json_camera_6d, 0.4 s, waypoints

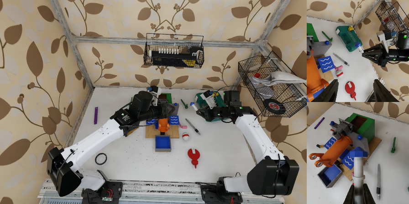R 251 54 803, -61 3 79, 75 -32 59, 13. L 70 32 702, 76 -12 64, 64 -6 -77, 58. Camera 879, 1 -64 -77
{"right": {"position": [0.251, 0.054, 0.803], "rotation": [-0.268, -0.948, -0.169, 0.747, -0.316, 0.585], "gripper": 0.013}, "left": {"position": [0.070, 0.032, 0.702], "rotation": [-0.135, -0.990, -0.031, 0.637, -0.063, -0.769], "gripper": 0.058}}

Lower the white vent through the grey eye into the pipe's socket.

{"right": {"position": [0.215, 0.031, 0.747], "rotation": [-0.291, -0.848, -0.442, 0.588, -0.523, 0.617], "gripper": 0.000}, "left": {"position": [0.143, 0.007, 0.709], "rotation": [-0.450, -0.891, 0.061, 0.524, -0.319, -0.790], "gripper": 0.058}}
